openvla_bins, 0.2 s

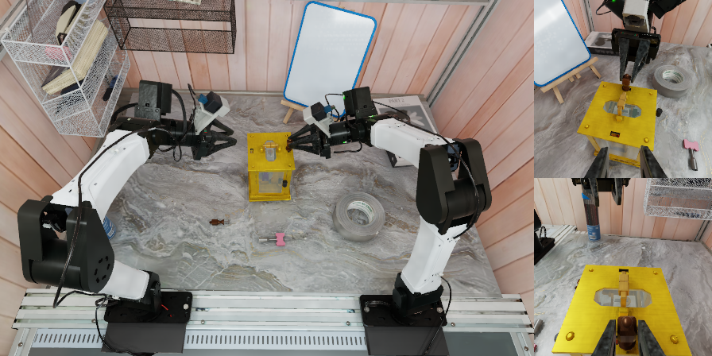R 67 -93 824, -97 16 16, -6 -87 49, 15. L -86 -96 749, 87 0 50, 29 82 -50, 25. Camera 839, 2 -54 -84

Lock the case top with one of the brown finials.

129 129 129 125 129 128 71 128 128 128 128 128 128 70
